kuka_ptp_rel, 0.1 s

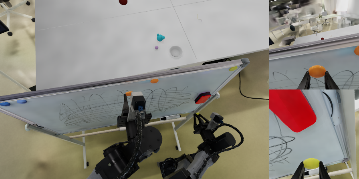R joints -69 53 14 4 -65 -3, 216 -370 257, 97 0 -24, -11 -88 -47, 27. L joints -67 86 112 -45 -62 -7, 271 -27 606, 99 -6 -15, -9 -98 -17, 27. Camera 74 5 1142, 38 -9 -92, -23 -97 0

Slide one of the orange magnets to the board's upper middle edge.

R: PTP_REL {A1 -0.07, A2 5.58, A3 -1.67, A4 6.52, A5 -0.21, A6 0.51}
R: GRIP(15.7)
L: PTP_REL {A1 0.82, A2 -0.53, A3 -0.66, A4 0.34, A5 1.02, A6 -0.76}
L: GRIP(16.4)
